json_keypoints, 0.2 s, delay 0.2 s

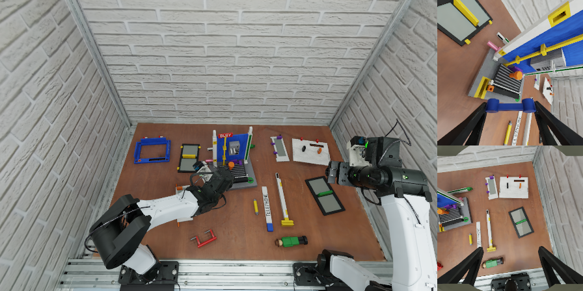R 247 -339 291, 56 -7 -83, -14 -99 -1, 88. L 322 53 131, 77 -21 -60, 34 -66 67, 71. Camera -121 68 897, 62 0 -78, 1 -100 1
{"right": {"points": [180.7, -329.9, 390.9, 254.9, -285.1, 291.8, 239.7, -392.3, 291.1]}, "left": {"points": [229.4, 78.9, 202.4, 337.6, 23.5, 161.3, 306.9, 83.3, 100.2]}}

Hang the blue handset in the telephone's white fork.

{"right": {"points": [180.8, -329.9, 390.9, 254.9, -285.3, 291.8, 239.7, -392.1, 291.1]}, "left": {"points": [242.4, 41.0, 209.2, 361.7, 0.2, 215.9, 348.9, 26.9, 142.7]}}
